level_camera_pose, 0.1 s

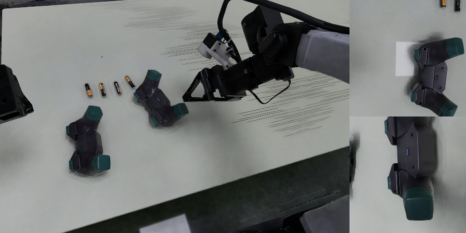R 118 447 319, -63 77 3, 70 56 45, 83. L -208 369 204, 9 93 36, 92 -22 33, 39. Camera 562, 12 86 50, 99 -14 0
R530612330437577503570556545083 L448592301509593536592478533039

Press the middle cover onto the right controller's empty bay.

R533606332436577505569555547084 L444594296513594531594478528040
